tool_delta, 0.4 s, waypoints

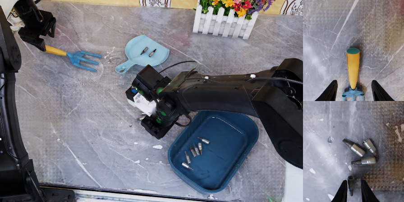R 8 704 351, -20 97 15, 63 0 78, 22. L -349 667 645, 4 99 10, 32 -11 94, 55. Camera 726, -1 85 53, 100 1 0

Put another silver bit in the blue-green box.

R494495505500499499501 L500500500500500500501
